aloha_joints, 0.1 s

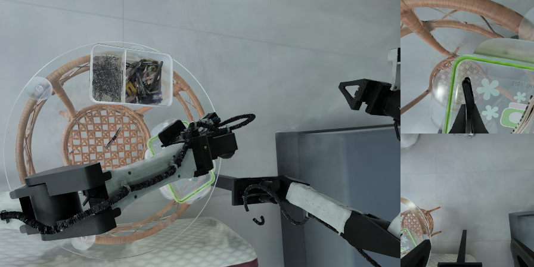R joints -13 77 99 -84 -6 -11, 274 -445 413, 47 0 -88, 0 -100 0, 94. L joints -75 139 116 -54 -7 -22, 156 -99 126, 18 -19 -97, -78 -62 -2, 7. Camera 142 202 898, 3 -44 -90, 1 -90 44
[-1.308, 2.420, 2.025, -0.944, -0.123, -0.390, 0.07, -0.227, 1.345, 1.725, -1.474, -0.108, -0.199, 1.00]

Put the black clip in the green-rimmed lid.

[-1.318, 2.439, 2.040, -0.954, -0.099, -0.388, 0.00, -0.227, 1.345, 1.725, -1.474, -0.108, -0.199, 1.00]
